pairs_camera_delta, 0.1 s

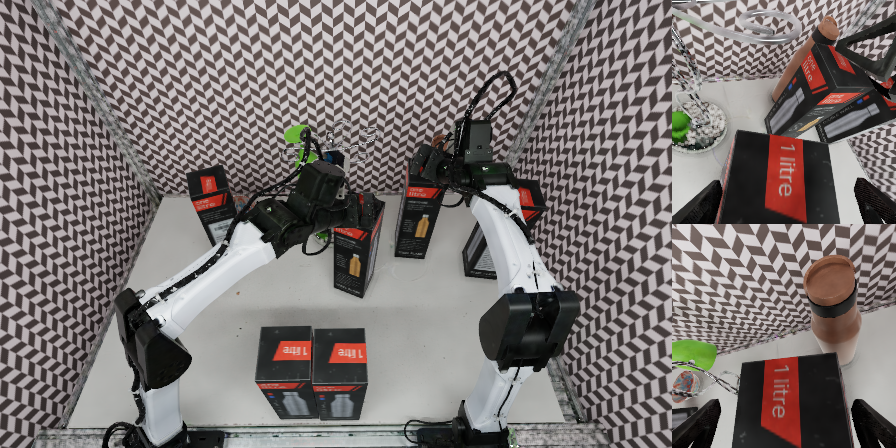R 224 -133 831, -15 -24 96, 91 34 23, 93. L 43 -40 756, 53 -18 83, 84 2 -54, 94. Camera 888, -1 -63 -78

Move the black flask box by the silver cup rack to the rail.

R: position x=-2 y=+4 z=+4 rotation rx=-1.0 ry=+3.8 rz=-3.1 grip=+1 | L: position x=-2 y=+3 z=+6 rotation rx=+2.0 ry=-5.0 rz=+3.5 grip=+1
